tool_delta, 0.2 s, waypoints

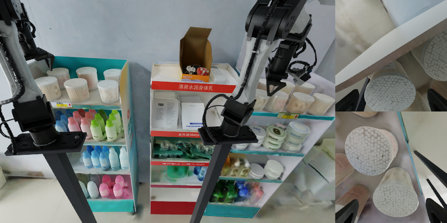R 470 293 644, 11 99 10, -38 13 -92, 94. L -549 301 682, -7 99 12, 51 -7 86, 94. Camera 408, 4 57 82, 100 -6 0

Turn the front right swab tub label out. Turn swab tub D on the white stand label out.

R500500500 L465517496499497521500
